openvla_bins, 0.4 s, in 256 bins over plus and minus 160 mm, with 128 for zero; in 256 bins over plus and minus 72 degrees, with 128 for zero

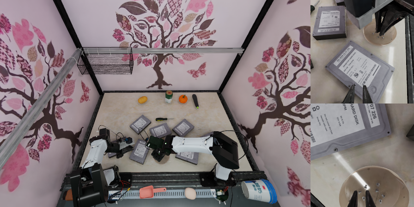R 11 327 812, -23 51 83, 62 -58 53, 12. L -150 285 791, 76 26 60, 24 74 -63, 13. Camera 880, 0 -64 -77

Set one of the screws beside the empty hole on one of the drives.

128 128 128 128 128 128 32 128 128 128 128 128 128 33
